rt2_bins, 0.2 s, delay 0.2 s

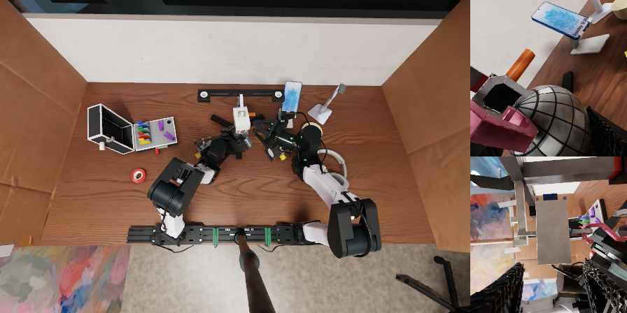R 361 -50 266, 43 90 -2, -3 -1 -100, 54. L 417 -4 117, 79 -57 -21, -55 -51 -66, 70. Camera 26 39 902, 33 -2 -94, 0 -100 2

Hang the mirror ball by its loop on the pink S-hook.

0 128 128 128 128 128 128 103 128 129 128 128 128 128 176
